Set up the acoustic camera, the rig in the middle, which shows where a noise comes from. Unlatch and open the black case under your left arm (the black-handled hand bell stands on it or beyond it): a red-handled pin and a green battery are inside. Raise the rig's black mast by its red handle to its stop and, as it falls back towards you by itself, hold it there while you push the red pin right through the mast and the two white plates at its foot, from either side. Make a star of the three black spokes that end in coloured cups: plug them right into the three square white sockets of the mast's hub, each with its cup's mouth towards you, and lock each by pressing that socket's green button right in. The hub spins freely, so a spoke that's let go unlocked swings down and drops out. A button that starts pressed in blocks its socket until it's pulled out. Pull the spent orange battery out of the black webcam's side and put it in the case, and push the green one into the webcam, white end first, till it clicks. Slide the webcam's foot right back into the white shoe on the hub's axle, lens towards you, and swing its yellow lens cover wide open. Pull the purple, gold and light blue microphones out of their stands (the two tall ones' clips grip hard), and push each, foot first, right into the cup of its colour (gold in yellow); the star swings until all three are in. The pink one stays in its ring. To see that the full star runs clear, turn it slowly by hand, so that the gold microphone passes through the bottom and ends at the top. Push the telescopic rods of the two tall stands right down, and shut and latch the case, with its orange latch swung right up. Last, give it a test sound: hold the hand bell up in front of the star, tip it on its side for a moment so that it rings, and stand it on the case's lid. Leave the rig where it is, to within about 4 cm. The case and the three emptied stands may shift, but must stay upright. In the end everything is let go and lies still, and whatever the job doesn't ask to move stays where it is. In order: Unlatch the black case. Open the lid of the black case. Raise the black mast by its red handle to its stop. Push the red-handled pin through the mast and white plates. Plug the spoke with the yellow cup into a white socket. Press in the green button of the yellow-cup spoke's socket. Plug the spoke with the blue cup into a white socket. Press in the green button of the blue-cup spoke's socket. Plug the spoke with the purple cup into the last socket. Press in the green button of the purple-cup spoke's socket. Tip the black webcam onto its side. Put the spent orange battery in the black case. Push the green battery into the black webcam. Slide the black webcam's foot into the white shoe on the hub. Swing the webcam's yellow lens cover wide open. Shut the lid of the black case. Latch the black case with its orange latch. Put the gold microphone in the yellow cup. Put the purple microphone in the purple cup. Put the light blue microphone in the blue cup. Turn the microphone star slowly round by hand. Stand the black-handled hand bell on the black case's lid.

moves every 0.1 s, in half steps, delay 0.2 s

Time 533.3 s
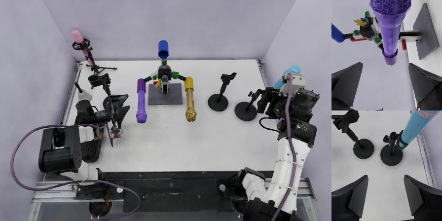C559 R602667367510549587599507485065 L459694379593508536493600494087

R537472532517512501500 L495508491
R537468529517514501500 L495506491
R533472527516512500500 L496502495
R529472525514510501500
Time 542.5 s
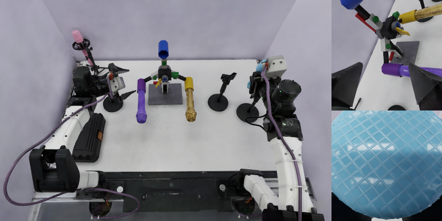C559 R580647381490509599597479512033 L467663390587516547535548419087

R443470498526484475490 L516450513469490485500
R434472493528480474490 L520444512466490484500
R435468495531482471490 L520446512465488483500
R444474495526486475490 L519448510469490485500
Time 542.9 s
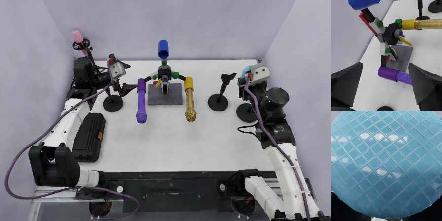C559 R570645379479500598592467520033 L469658391586518548541532415087

R432472494528482474490 L519444510467490483500
R434468493531482474490 L521444509465490483500
R446472495526486478490 L518448509470490486500
R434472493528482477490 L522444508467490483500
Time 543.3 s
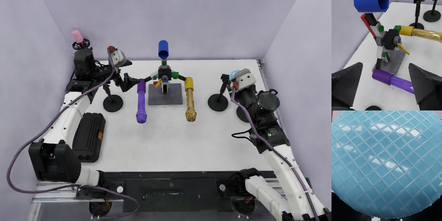C559 R559645378468493594585454526033 L472652394585521549547514413087

R431470493531482474490 L524444506465488483500
R438476495526484478490 L521446506469490485500
R430480494526480475490 L522442508467490483500
R428480495528480474490 L521442506465490483500
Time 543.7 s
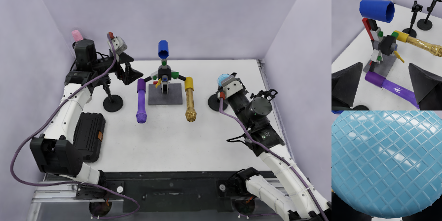C559 R548642374455486588576442530033 L475647396584523549551496414087

R438484498523484478490 L518448506471490485500
R425486492525478477490 L522444505469490485500
R421484491528478474490 L523444502465490483500
R433482491526480478490 L521446503471490485500
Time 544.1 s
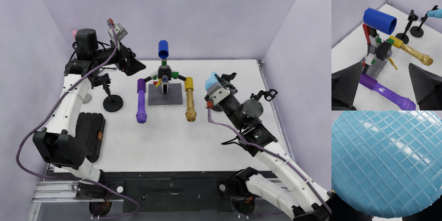C559 R539642374446485583566431531033 L477642397584526548554479418087

R422480488528476477490 L514460498480492488500
R419478487529474475490 L509478492489496493500
R427478488524476479490 L506478495496498495500
R418474483528474477490 L506472498
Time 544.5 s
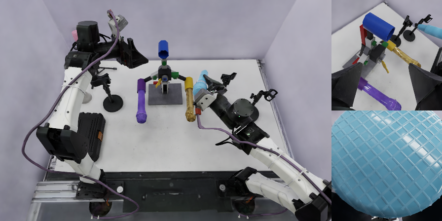C559 R528643373436485575554421530033 L479639398583529548555465425087

R415462483532472479490 L506468498507500496500
R426452484530476483490 L506468498509500498500
R421448483533472483490 L504470499509500498500
R416446482534472482490 L504476499509500498500
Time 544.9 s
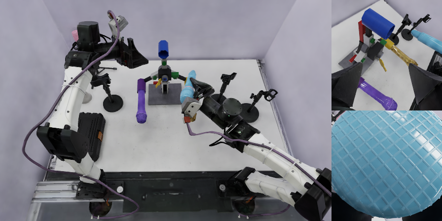C559 R517646371425489565538413530033 L479638398583529547555463426087

R428448483530474485490 L501488502
R425454485528474484490 L500494503
R434458490527476485490 L500494503
R434460493525478487490 L498496501
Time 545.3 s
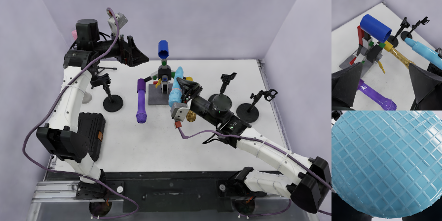C559 R507645369417491555526407525033 L480636398583527548555464425087

R441468492521480488490
R457476502515484493490
R474476509512488495490
R483478517509492498490
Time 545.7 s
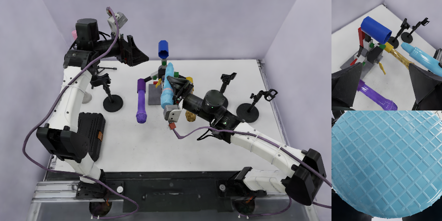C559 R499643369412493547518403519033 L480635398583526548555465424087

R486476517507494499490
R491474523507496502490 L500504497
R492472525507496502490 L500502497
R492472525505496503490
